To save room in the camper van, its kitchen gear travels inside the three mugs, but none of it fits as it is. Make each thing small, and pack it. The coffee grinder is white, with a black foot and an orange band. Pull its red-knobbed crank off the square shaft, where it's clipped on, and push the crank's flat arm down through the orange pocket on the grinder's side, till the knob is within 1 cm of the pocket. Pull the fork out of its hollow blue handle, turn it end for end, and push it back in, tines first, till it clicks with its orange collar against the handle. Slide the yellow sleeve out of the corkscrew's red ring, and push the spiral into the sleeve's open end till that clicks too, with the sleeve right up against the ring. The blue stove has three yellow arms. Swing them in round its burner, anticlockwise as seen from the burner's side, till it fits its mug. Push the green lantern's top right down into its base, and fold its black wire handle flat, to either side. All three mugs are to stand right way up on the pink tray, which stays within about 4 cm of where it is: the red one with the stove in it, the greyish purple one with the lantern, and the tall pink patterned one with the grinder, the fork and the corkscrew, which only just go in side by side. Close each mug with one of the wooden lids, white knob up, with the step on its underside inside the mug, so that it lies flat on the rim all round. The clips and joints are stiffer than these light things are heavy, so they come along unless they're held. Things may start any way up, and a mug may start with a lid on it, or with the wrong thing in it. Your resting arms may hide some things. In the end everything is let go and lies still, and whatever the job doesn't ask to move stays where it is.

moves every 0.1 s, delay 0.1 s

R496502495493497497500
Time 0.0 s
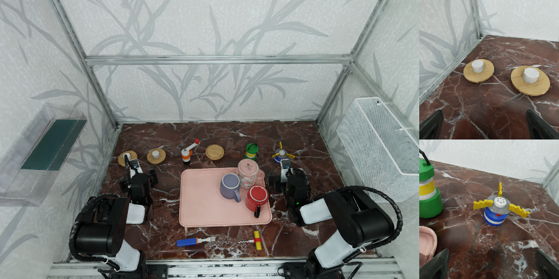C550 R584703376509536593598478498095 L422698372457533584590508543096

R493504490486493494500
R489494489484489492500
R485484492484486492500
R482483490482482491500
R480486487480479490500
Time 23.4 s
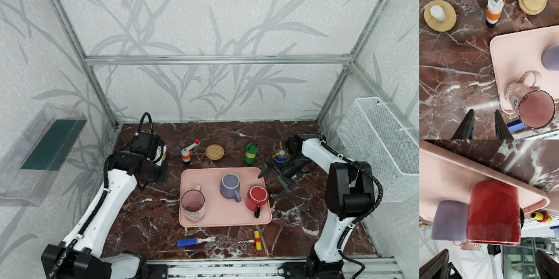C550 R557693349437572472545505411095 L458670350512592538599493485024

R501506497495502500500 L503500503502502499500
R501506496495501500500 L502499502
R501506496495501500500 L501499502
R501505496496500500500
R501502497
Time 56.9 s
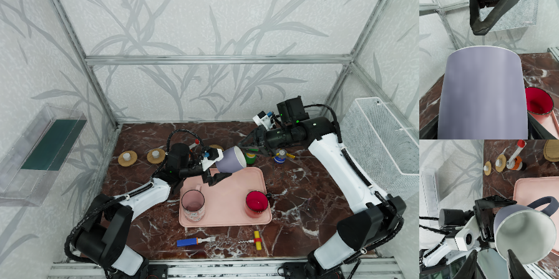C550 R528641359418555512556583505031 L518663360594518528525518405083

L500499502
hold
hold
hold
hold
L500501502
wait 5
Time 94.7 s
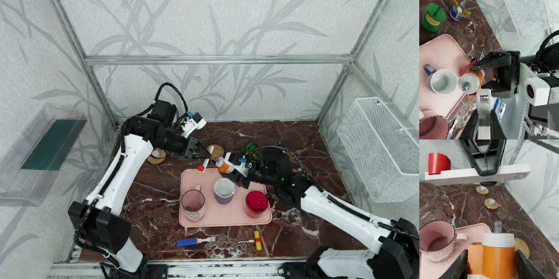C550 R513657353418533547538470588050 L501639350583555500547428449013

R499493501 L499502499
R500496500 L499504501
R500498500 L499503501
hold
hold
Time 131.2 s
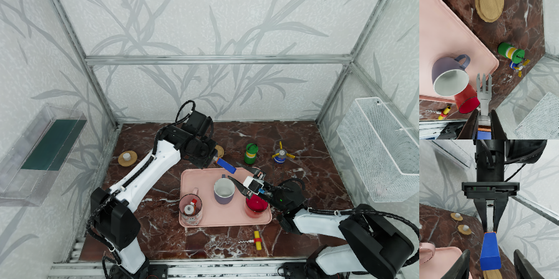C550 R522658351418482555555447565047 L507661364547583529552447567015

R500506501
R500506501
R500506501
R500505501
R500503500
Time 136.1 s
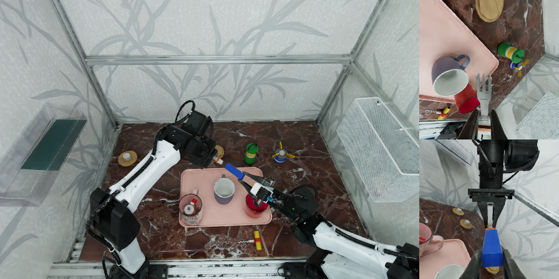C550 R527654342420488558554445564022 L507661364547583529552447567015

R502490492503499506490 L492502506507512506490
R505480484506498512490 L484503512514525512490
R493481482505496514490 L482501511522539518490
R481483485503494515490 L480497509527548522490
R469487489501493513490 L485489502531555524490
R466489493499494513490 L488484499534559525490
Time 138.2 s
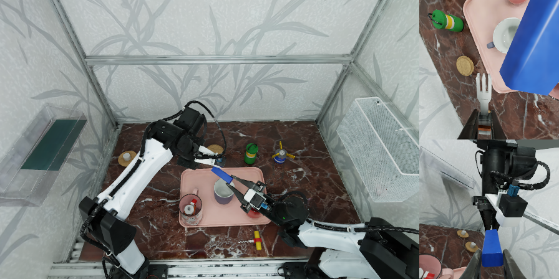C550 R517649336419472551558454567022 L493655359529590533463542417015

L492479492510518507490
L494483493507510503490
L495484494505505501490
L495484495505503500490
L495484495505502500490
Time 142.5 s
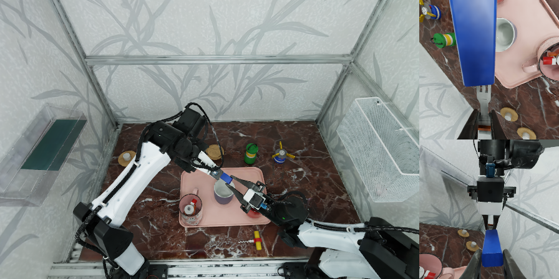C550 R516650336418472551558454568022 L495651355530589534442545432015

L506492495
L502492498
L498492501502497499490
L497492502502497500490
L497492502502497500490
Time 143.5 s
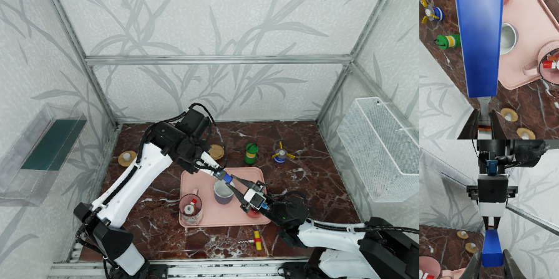C550 R516649336419471550558454567022 L497650354531589535443546432015

R500504500
R500504500
R500504500
R500504500
R500502500 L500500500
R500500500500500500490 L501502500
L497501504
L493502507
L492501508
L493502507
L495501506
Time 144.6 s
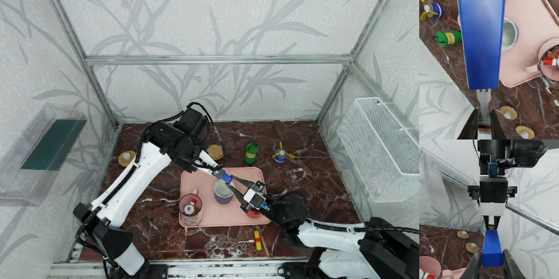C550 R516649336419471550558454567022 L495650354530589535443546432015

L496502505
R501497500 L496502506
R501496500 L496503506
R501496499 L497503505499503499490
R502495499 L499503504498503499490
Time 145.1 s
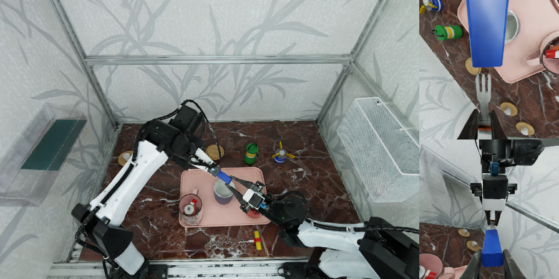C550 R516650336418473551557454568022 L492649357529588537444547432015

R501495499 L502504502498503499490
R501496499 L503504501498503499490
R501496499 L504507500497503499490
R501498500 L503508500497502499490
L503508500497502499490
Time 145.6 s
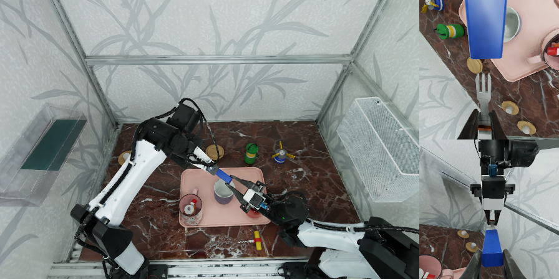C550 R516649336419471550558454567022 L491648358530588537444548433015

L503507501497502500490
L502507501
L501506500
hold
hold
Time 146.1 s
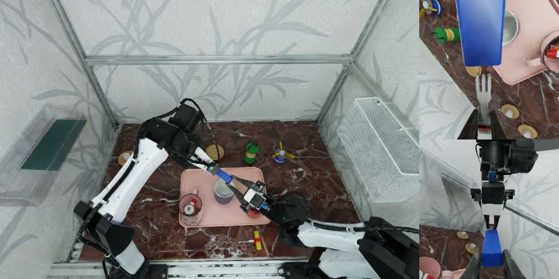C550 R516648336419471550558454567022 L492650358531589534442546432015

hold
hold
hold
hold
hold
L499498500
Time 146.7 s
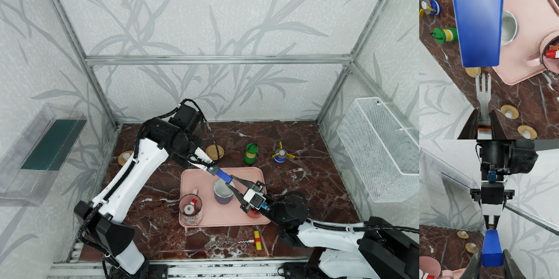C550 R516649336419471550558454567022 L492650358530589534442545432015

L499498500
L501495497502499501490
L502493495503498502490
L503491493504497503490
L502490492505496504490
L501490495505496503490
L498491498504496502490
L497493501503496501490
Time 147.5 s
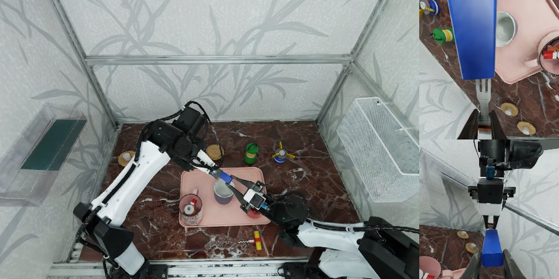C550 R516649336419471550558454567022 L493649356528589536441545433015

L498494501503497501490
L499494501503497501490
L499494501503497500490
L500494500
L500494500
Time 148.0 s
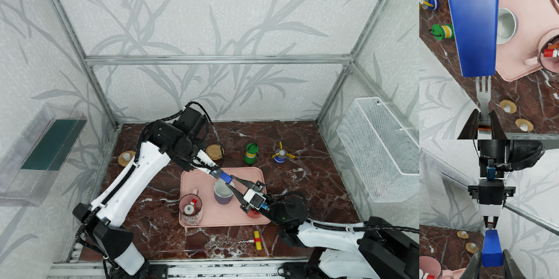C550 R516649336419471550558454567022 L492649356525589538442545432015

L501496501
L501498501
L501499501
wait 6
L502500500
L503501500
L505501498
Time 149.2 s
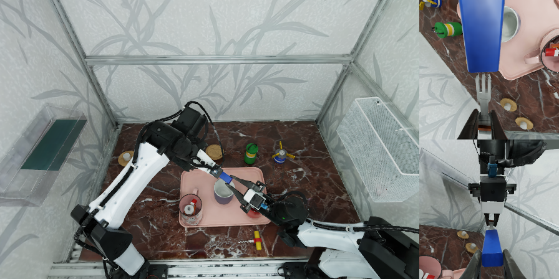C550 R516649336419471550558454567022 L492648356525588540443547432015

L505501497
L504502496
L502503495
L502503494
L504503493
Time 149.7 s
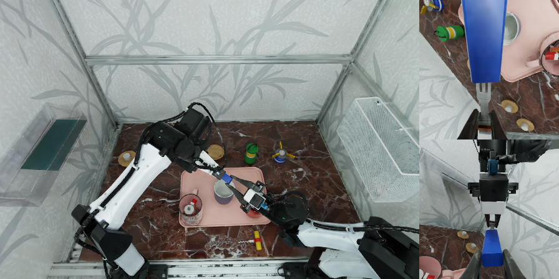C550 R516649336419471550558454567022 L494648355526588540443547433015

L504504493
L504505493
L504506493497501499490
L504506493496502499490
L504506493496502499490
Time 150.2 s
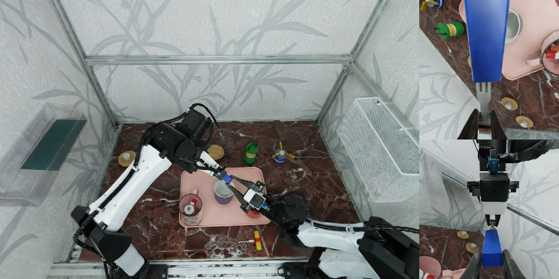C550 R516649336419471550558454567022 L494647354524587542444548433015

L504506493496502499490
L504506494497502499490
L504505494497502499490
L504504494497502499490
R500498500 L504503495497502499490
R500497500 L504503495497502499490
R500497501 L504502495497502499490
R500498501 L504502495497502499490
R500498501 L504502495498502499490
R500498501 L504502495498502499490
R501497501 L504502495498502499490
R500498501 L503502495498502499490
R500498501 L503502496498502499490
R500498501 L503502496498502499490
R501498501 L503502496498502499490
R501498501 L504502496
R500498501 L504501497
R500498500 L504501497
R500498501 L504501497
R500498501 L504501497
R500498501 L504501497
R500499500 L502501498499501499490
R500501500 L500500499500500500490
L498500502
L495500504
L493500506
L491500508
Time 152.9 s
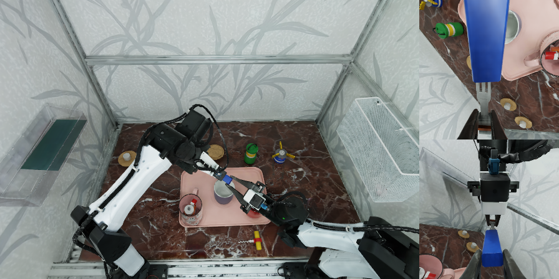C550 R516649335418471550557454568022 L494648354524588542444548432015

L489500509
L487500511
L487500512502499503490
L487500512503498503490
R501501502 L487500512504498504490
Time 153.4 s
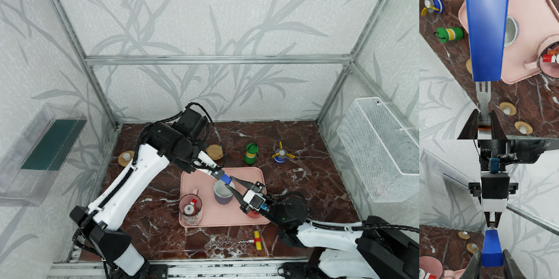C550 R516649335418471549557454568022 L494648354528588538444547432015

R501502502 L487500512504497505490
R501502501 L487500511504497505490
L486500511504497505490
L487500511504497505490
L487499512504496505490
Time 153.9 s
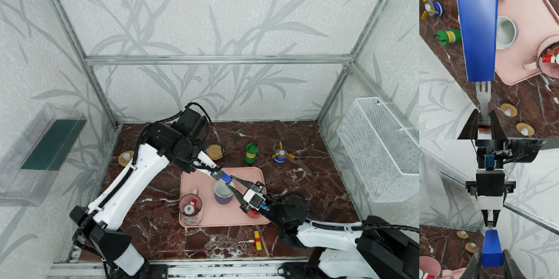C550 R516649336419471551559454567022 L494648354529588537443547433015

L488499511504495504490
L488499511504495504490
R499500498 L490499509504496504490
R499500497 L493499507503497503490
R499500497 L496499505502498502490
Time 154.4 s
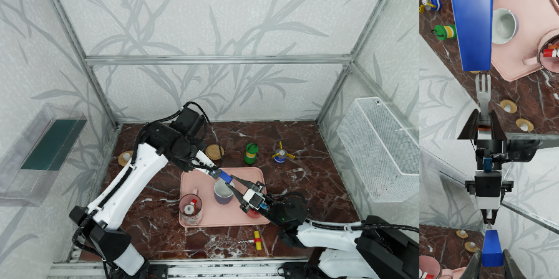C550 R516650336420471552559455567022 L492648355526588539443547433015

R499500497 L499499504
R499500497 L500499503
R499499498 L501499502
R499499498 L502499501
L502499501
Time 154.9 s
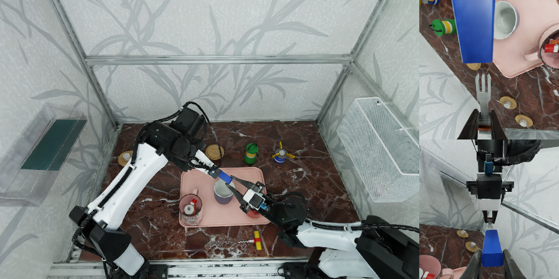C550 R516650336419471551559454567022 L491648356524588541443547433015

L502499501
L502498501
L502498500
L501498500
hold
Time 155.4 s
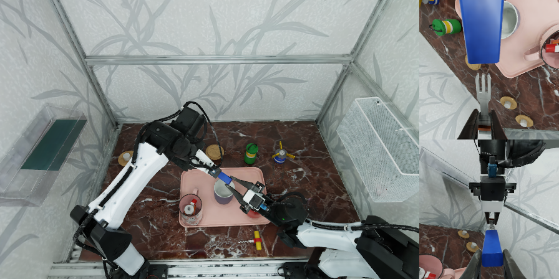C550 R516650335418471550558454568022 L491648356524588541443547433015

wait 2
L502502499498501497490
L503505499497503494490
L503505499497504494490
L505505496497504496490
L507502493499504498490
L506501493499503499490
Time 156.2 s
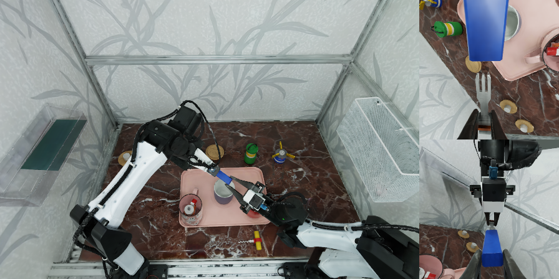C550 R516650335418471550558454567022 L491649357527588539444547432014

L504501494
L504502494
L504502494
L504502494
L503501495
L501501496
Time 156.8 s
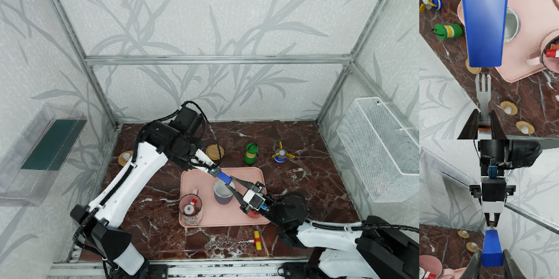C550 R516650335418471550558454567022 L492649357528588538444547432015

L500499498
L500499498
L500497499
L500498499
hold
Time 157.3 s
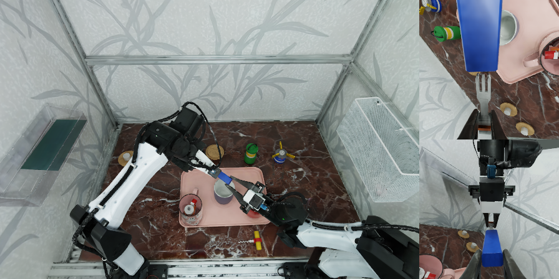C550 R516650335418471550558454567022 L492650356529588537443547432015

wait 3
L500500500
L500500499500501500490
L502500497
L504500495
L507499495
L507498497
L506498497
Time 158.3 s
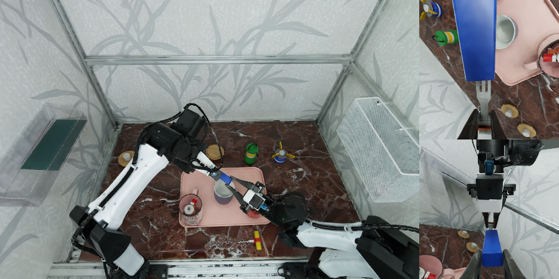C550 R516650335419471550558454567022 L494650354530588537442547434015

L507498496
L507498496
L507498496
L507498496
L507498496
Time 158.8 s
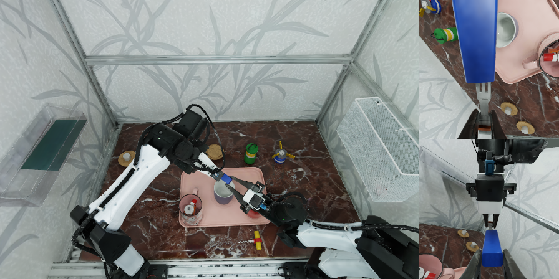C550 R516650336419472551558454567022 L494650354527588538442547433015

L507498496499501497490
L507498496499501497490
L507498496499502497490
L507498497499502498490
L506498497499502498490
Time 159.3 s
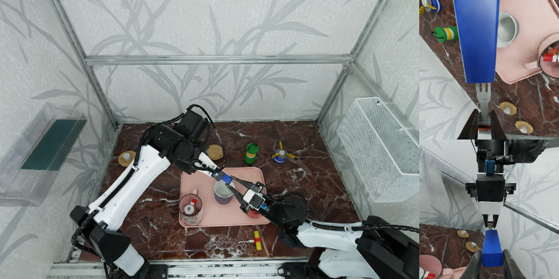C550 R516650336419471551558454567022 L494649354527588539443547432015

L506499497499502498490
L505501497498502498490
R499502500 L505502497498502498490
R499502500 L505502497498502498490
R499502500 L505502497498502498490
R499502500 L505502497
R499502500 L505502497
R499502500 L504502497
R499502500 L504502498
R499502500 L504502497
R499502500 L504502497
R500501500 L502501498499501499490
L500500499500500500490
L498500502
L495500504
L493500506
L491500508
L489500510
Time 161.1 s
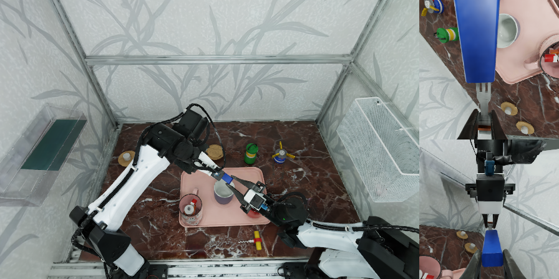C550 R517649336419470551559454567022 L494649354528588539444548433015

L487500512
R500502501 L486500512502499502490
R500502501 L486500512503498503490
R500503502 L486500512503497504490
R499503502 L486500512503496505490
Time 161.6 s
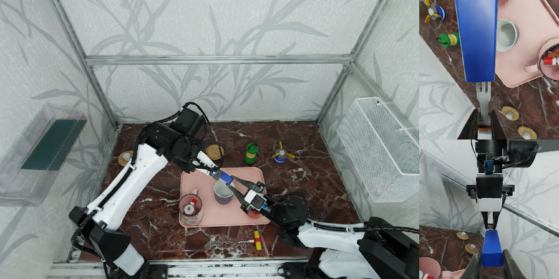C550 R517648335419470550558454567022 L494648354532588536443548433015

R499503502 L486500512503496505490
R499503501 L486500513503496505490
R499502501 L486500512503496504490
L487500510503496504490
R500498500 L487501509503496505490
R501495500502501502490 L489501507503497504490
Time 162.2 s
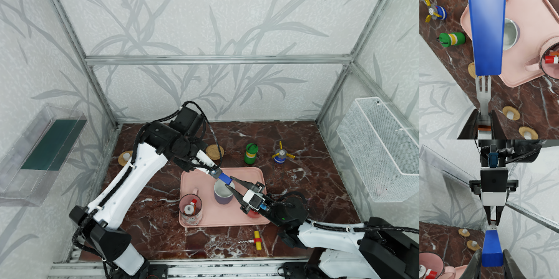C550 R516651336418473551557454568022 L494648355533587536443548434015

R502493499503501503490 L491501506503497504490
R502492499503501503490 L493501505502497504490
R503491499503501504490 L495501503501498503490
R502492499502501503490 L497501502
R502495499
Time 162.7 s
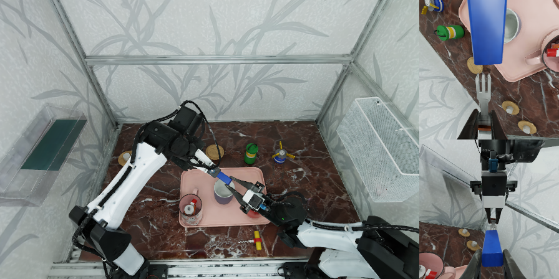C550 R516650336418472551558454567022 L492648357529588539443548434015

R501497500
hold
hold
hold
hold
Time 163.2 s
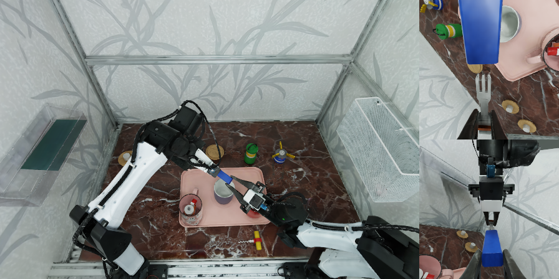C550 R516649336419471551559454567022 L491648357528588539443548433015

L502501499498502498490
L503503499497504496490
L505503498497504496490
L508502495498503496490
L509502494498503497490
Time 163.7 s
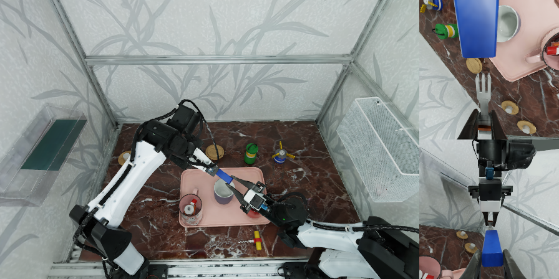C550 R516649335419470551559454567022 L491649357529588538443548433015

L508502495498503498490
L507502496498502498490
L507502496499502498490
L507502496499502498490
L506502496499502498490
L506501496
L504502497
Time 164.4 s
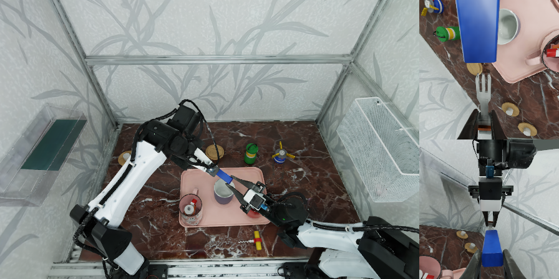C550 R516649336419471551559454567022 L492649357531588537443548433015

L503501498
hold
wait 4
L500499498
L501498496
L501498497
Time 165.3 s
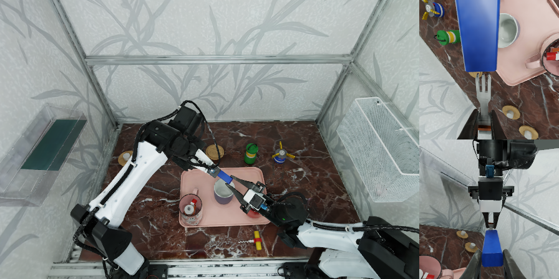C550 R516649336419471551559454567022 L493650356532588535442548434015

L500498498
L500498498
L501498497
L503496497
L504495497
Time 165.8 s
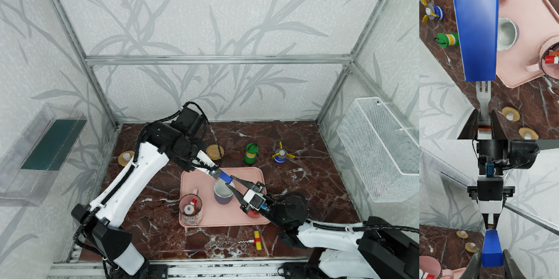C550 R516649336419471551559454567022 L494650355532588535442547434015

L504495497
L506495495
L506495495
L505495496
L500495500
